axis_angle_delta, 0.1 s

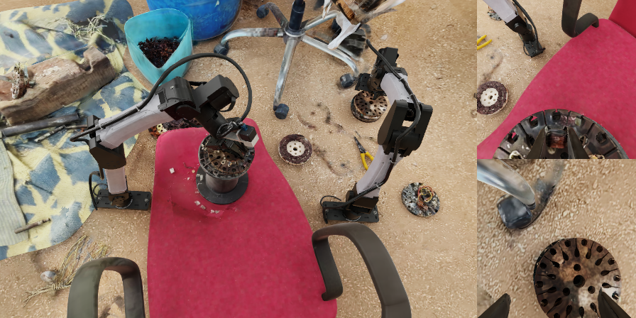R 487 -514 139, 51 -20 -84, -25 -96 7, 74. L 60 -16 343, -34 -63 -70, -88 48 -1, 18. Camera -294 -22 1043, 43 2 -90, 5 -100 0

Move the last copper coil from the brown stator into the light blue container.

right position: 0.0 0.0 0.0; rotation: -0.65 0.63 -0.42 0.2; gripper: 7.5
left position: -0.1 -0.6 1.6; rotation: -1.00 -0.08 0.00 3.0; gripper: 0.0
